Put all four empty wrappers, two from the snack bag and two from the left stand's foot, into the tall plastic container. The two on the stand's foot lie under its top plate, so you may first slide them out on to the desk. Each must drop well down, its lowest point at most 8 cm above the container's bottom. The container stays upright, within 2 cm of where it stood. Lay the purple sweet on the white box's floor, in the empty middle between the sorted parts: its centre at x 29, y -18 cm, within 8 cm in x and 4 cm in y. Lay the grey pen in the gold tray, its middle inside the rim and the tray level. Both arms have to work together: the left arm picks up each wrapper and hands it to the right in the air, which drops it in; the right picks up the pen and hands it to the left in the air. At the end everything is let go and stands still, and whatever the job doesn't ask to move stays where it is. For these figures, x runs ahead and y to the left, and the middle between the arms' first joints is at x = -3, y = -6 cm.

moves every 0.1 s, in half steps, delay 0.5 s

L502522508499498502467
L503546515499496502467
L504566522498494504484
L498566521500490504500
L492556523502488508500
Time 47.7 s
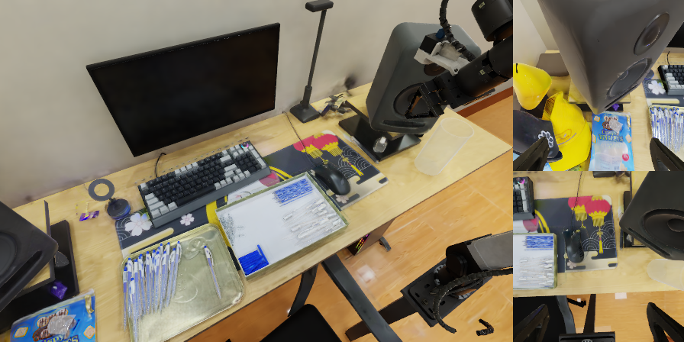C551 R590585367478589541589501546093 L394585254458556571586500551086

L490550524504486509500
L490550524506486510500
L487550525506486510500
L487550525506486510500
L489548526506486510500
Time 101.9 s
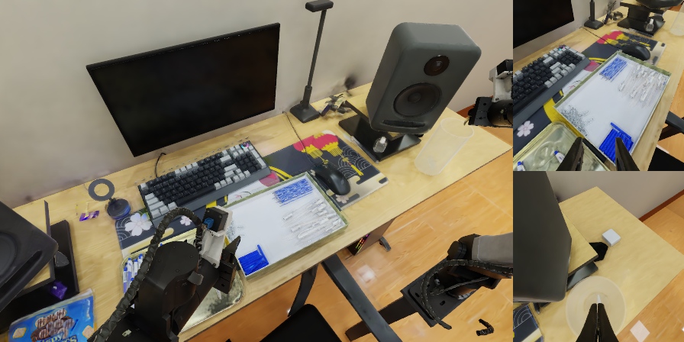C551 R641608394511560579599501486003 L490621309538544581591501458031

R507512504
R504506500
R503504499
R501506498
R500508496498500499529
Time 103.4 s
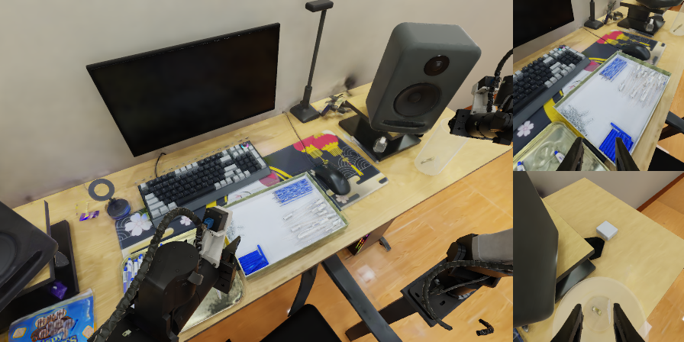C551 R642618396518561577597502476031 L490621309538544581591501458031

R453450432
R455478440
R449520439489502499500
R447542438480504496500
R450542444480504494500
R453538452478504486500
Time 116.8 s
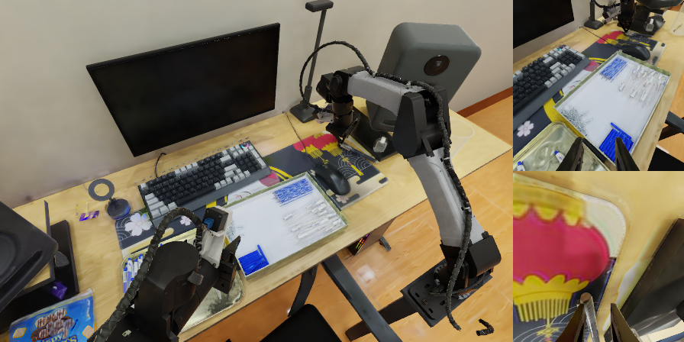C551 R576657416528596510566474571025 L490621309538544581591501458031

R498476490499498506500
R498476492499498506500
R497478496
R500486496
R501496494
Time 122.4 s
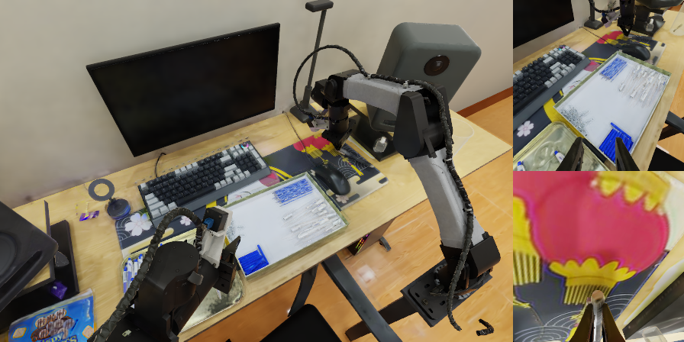C551 R571658408525597503564481574010 L490621309538544581591501458031

R494462508508500502500
R497472505505500503500
R498484504
hold
R500506500
R500506500
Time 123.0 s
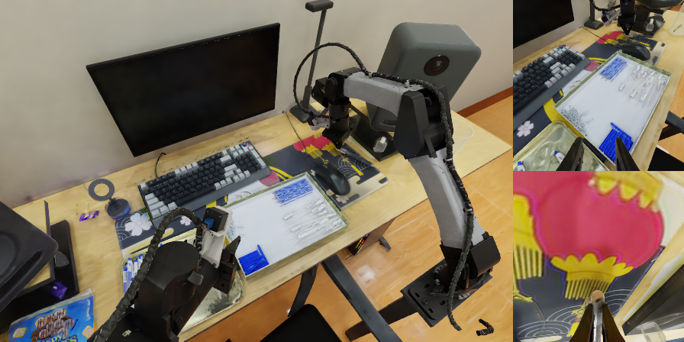C551 R571655409524597504565481574010 L490621309538544581591501458031

R500506500
R500508500
R500506500
R500506500
R500506500
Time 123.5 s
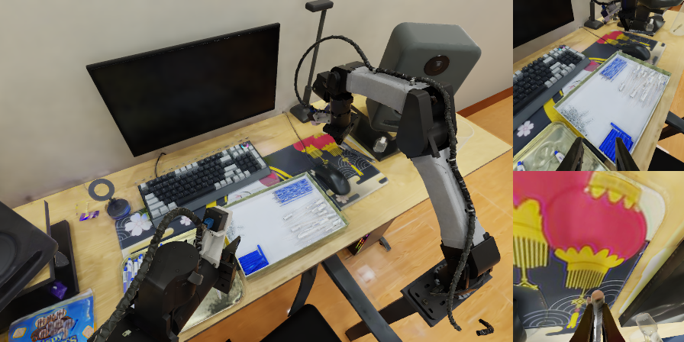C551 R570652409523597506565480573010 L490621309538544581591501458031

R500506500
R500506500
R483498484500504504500
R467490469497510510500
R452482454497516514500
R444466448498518517500
R444456443497522519500
R449454443497524519500
R451460440494524520500
R452466436492524519500
R451466438492524519500
R449464439494524520500
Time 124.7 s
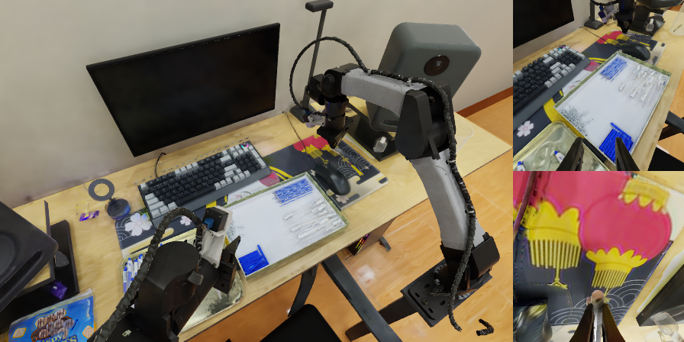C551 R562650403518598504571485569010 L490621309538544581591501458031

R449464439494524520500
R448462441494524520500
R446464444495526522500
R447466447497528523500
R447466447496528525500
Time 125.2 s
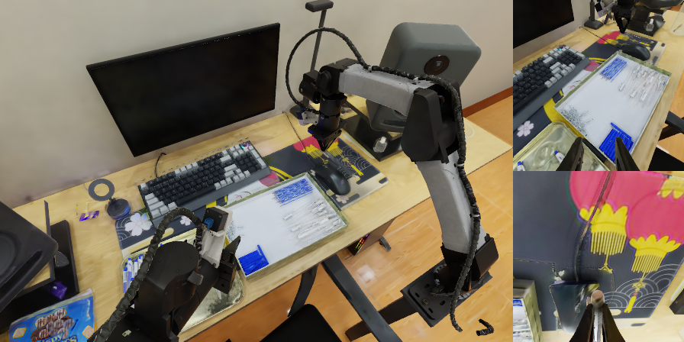C551 R552644393507600500580494560010 L490621309538544581591501458031

R443464449497530528500
R438464451496530529500
R438466451496532529500
R438466451496534532500
R438468451496534532500
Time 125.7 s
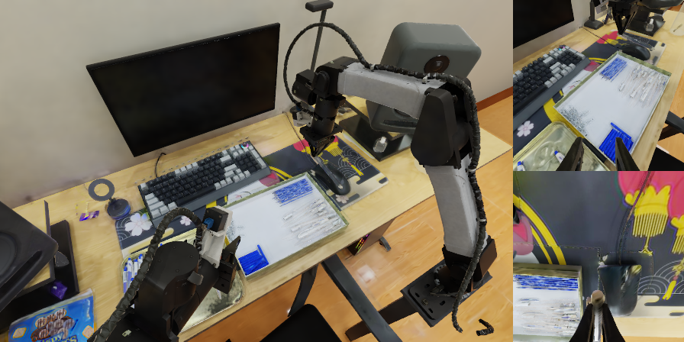C551 R543639381497600496588505548010 L490621309538544581591501458031

R437466453496536534500
R432464457496538537500
R432466457495540538500
R432464457496540541500
R429462460495542543500
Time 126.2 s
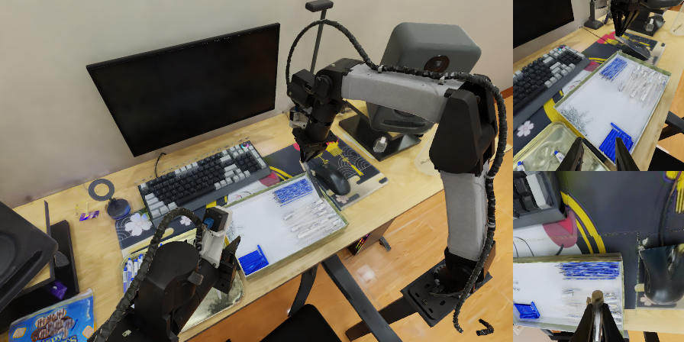C551 R532634369480598494593520530010 L490621309538544581591501458031

R428460461496544546500
R424460464496544546500
R424460464496544546500
R426458469496542546500
R434458476498540542500
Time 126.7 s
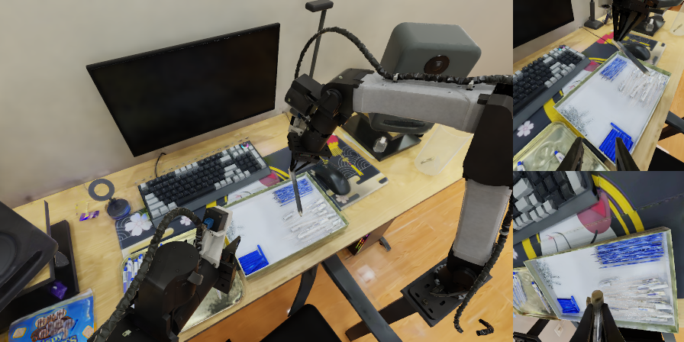C551 R524630358465593497593535509010 L490621309538544581591501458031

R443460488500536538500
R451462494503532533500
R459466501505528530500
R464468504505522525500
R470470505506520523500
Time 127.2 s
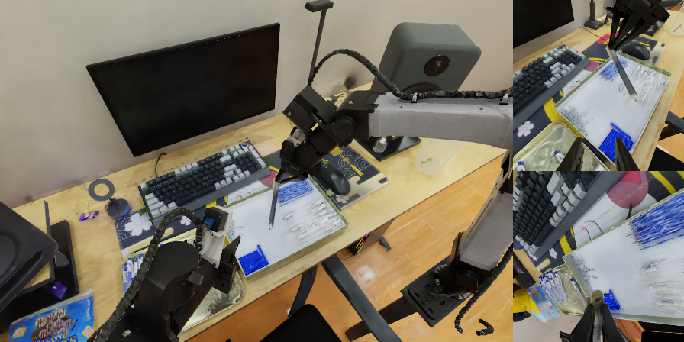C551 R514627347447585503584553486010 L490621309538544581591501458031

R475470505505516521500
R476472503506516519500
R477472501506514519500
R480476503507512517500
R486478506508510515500
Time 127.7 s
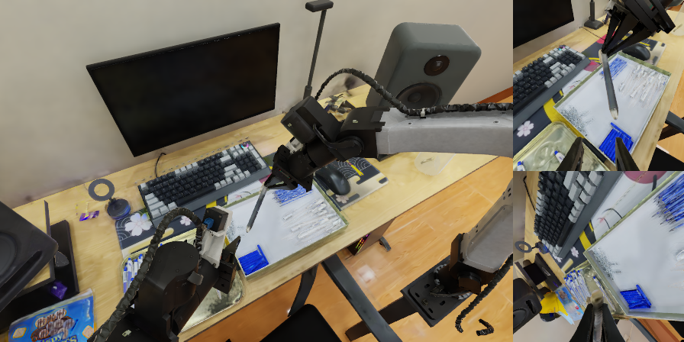C551 R507625343438578509573562472010 L490621309538544581591501458031

R489478512509508514500
R491478513508506511500
R492478511508504511500
R493478510508502511500
R494482508507502508500
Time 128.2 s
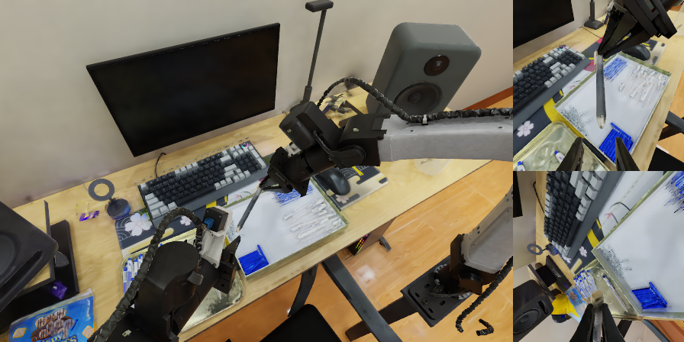C551 R505624341435575513569565468010 L490621309538544581591501458031

R494488506506500506500
R495496504
hold
hold
R501504498
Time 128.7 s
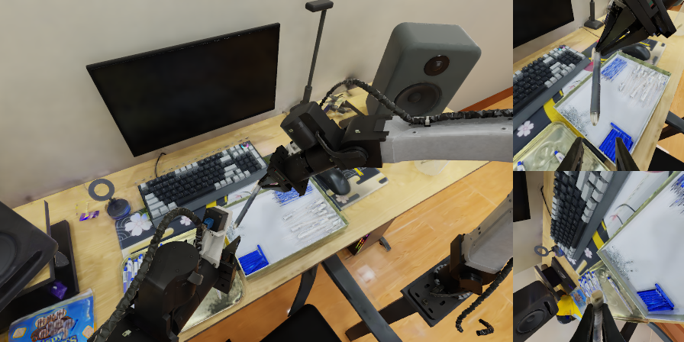C551 R505621342433572515566568468010 L490621309538544581591501458031

R501504498
hold
hold
hold
hold
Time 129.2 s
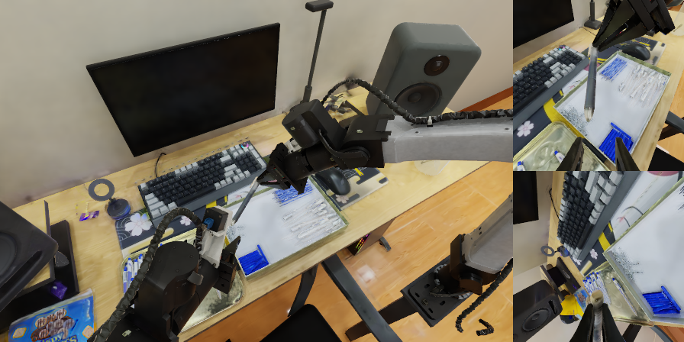C551 R504620343432571517565570469010 L490621309538544581591501458031

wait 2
L499506515
L497512530
L500512543
L506508548
L508498536
L513492532
L512494529
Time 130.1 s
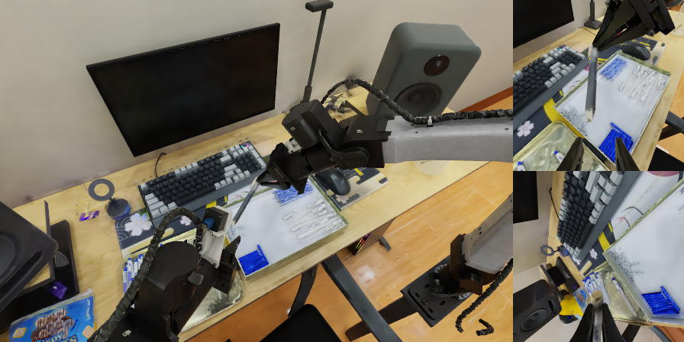C551 R504620343432571517565570470010 L490622309537545581591501458031

L511496531
L508500527
L507500524
L507502524
L509502525
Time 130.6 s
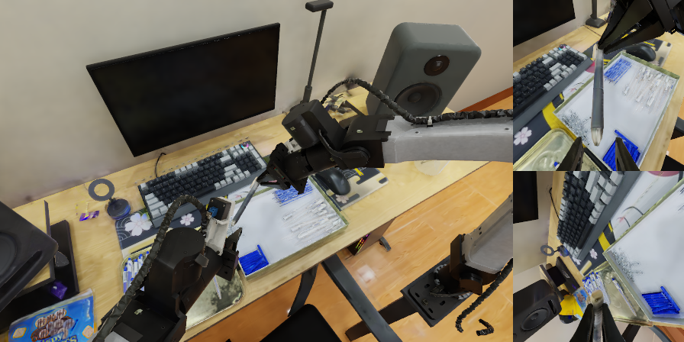C551 R504620343432571517565570470010 L491623316537545581591500458031

L507504522
L503504515
L502506510
L501508507497502501475
L501508507497502501475
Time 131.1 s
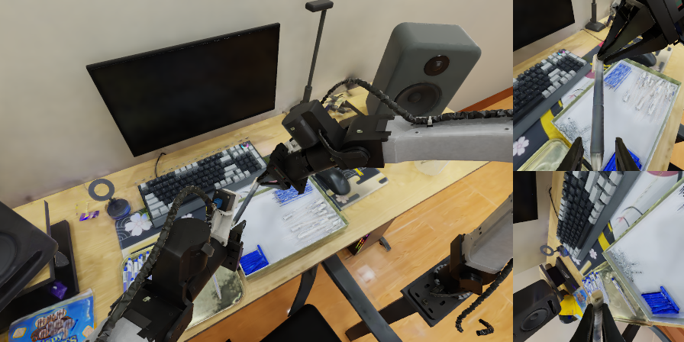C551 R504621343432571517565570469010 L493622319537544582591500458031

L501508507497502501488
L501508507497502501495
L500508504497502501495
R497500496 L499506502499500502495
R496498495 L498506499
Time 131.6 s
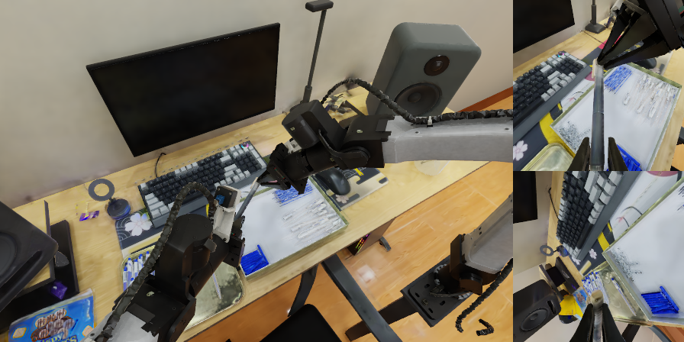C551 R504621343432571517565569469010 L493622320538544582591500458012

R497498494 L498506499
R497498494 L498506499
R496498495 L498506499
R496498495 L498506499
R496498495 L498506499
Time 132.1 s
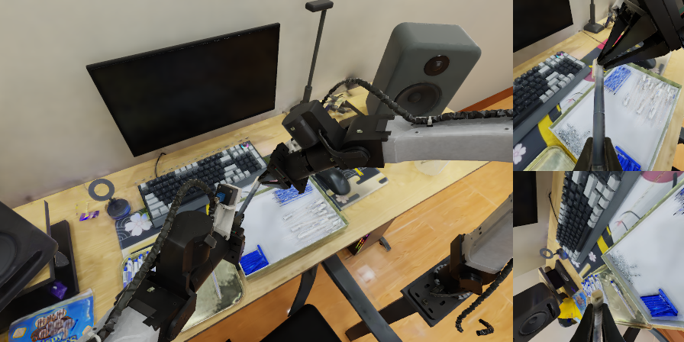C551 R505621344433572518566569469009 L494622321538544581590500457012

R496498495 L498506499
R496498495 L501504498
R496498495 L500504500
R497498496 L501504498
R497496496
R497496496
R497496496
R497496496
R497496496
R497496496
R497496496
R497496496499500502523
R497496496499500502523
R502498505502504501514
R509500525506510497500 L498492499
R511502531506512497500 L500490500
R511502526506512497500 L501490498
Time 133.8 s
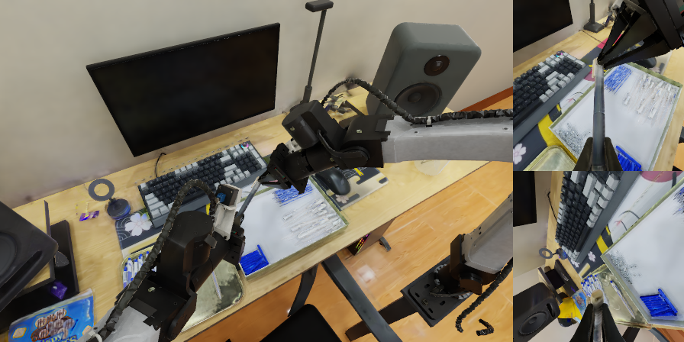C551 R504621343432572516565569469018 L493623321538545581590501457012

R510502524506510497500 L503488499
R508502518504508497500 L503488499
R522484505 L500488500
R536468496 L500488500
R545458488 L494486486
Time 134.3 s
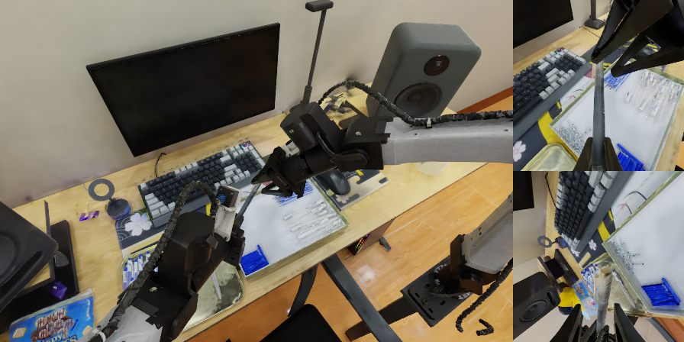C551 R503621340430571512565570470031 L493624321537546581591501458012

R549458485 L488484471
R537480486 L472482463499500502490
R524504488498498492500 L462478464497498505490
R516518488496496491500 L446484478488494514490
R511518488498496492500 L430500487479492523490
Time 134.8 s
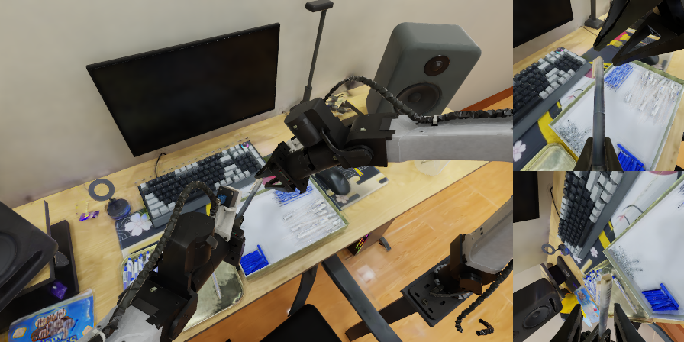C551 R506616343430570517563571469031 L493625321537546581591501458012

R510514490497496494500 L421512494471490530490
R507514490498496495500 L419510500468490530490
R506512492498496495500 L418504497469490533490
R504508493 L414506495468490535490
R501502494 L413512492465488536490
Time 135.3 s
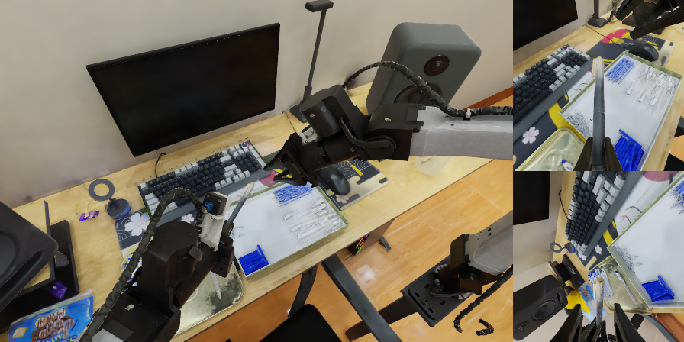C551 R510612342430569518563571469031 L486622314534550580591503460012

R500500496 L413516490465488536490
L413526490462488537490
L411536489460488537490
L409536488458488536490
L409532488458488536490
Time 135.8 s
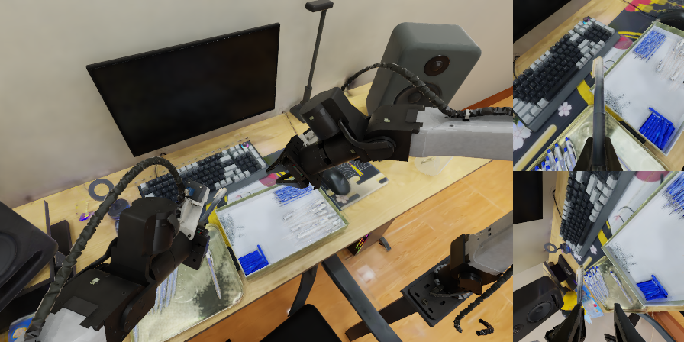C551 R511614341432571517565569469031 L471621315518567572593513465012

L408526485460488537490
L409526483460488537490
L408526481458488536490
L407524482458488536490
L406524481458488536490
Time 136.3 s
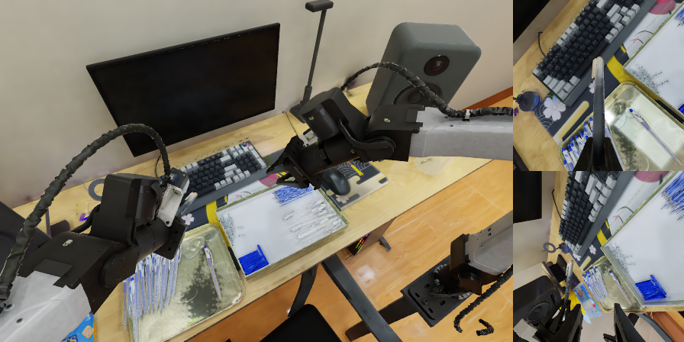C551 R511614341432572517565569469031 L455622316499580559592524469012

L407522480458488536490
L406522477458488536490
L406520477458488536490
L406520477459488535490
L408518478461488536490
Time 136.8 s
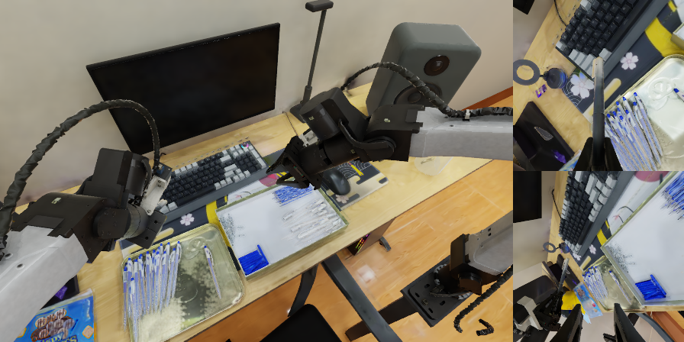C551 R511614341432572517565569469031 L438623317476588541588538470012

L409520479464490529490
L410522482468492526490
L412526487474494518490
L414530495479496514490
L422530502484500509490
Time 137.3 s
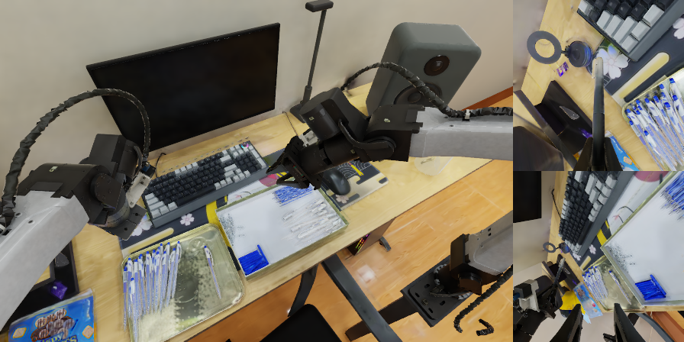C551 R511614341432572517565569469031 L424624317459588525583547469012

L427530509489502508490
L438526519494506508490
L445524527496508507490
L451522533499512506490
L455522533499512506490
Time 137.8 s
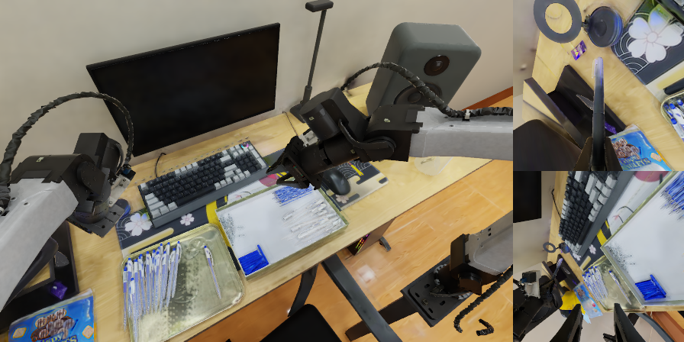C551 R511614341432572517565569469031 L408628317451586514580551468012

L467520523498508504490
L473520522498508504490
L477522522496506503490
L478520520497506501490
L477522517497506501490
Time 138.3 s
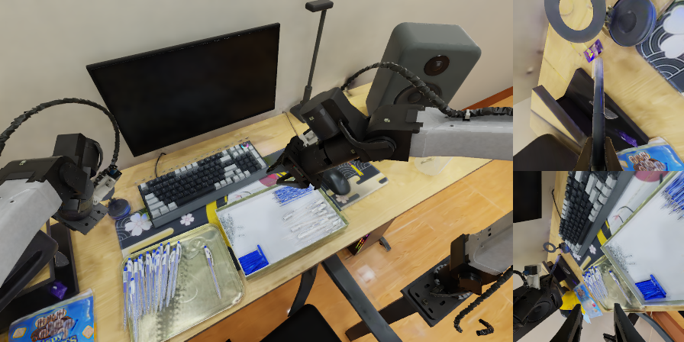C551 R511614341432571517565569469031 L398630321448584517577554465012

L481520510
L483520511
L483524511496502500490
L482526513497504501490
L485524508
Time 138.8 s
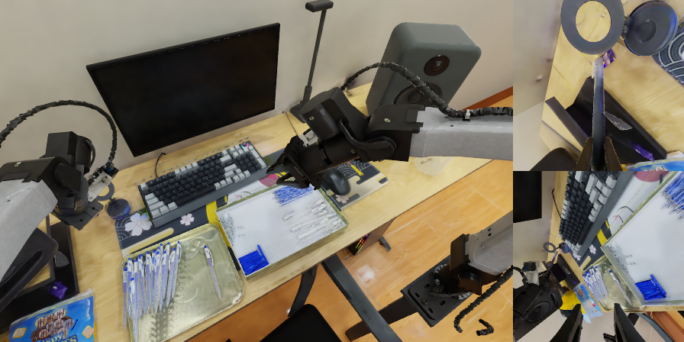C551 R511614341432571517565569469031 L394631325447582521574556463012

L486520504
L491524500494500499490
L493526496492500498490
L494526494493500496490
L494526494493498496490
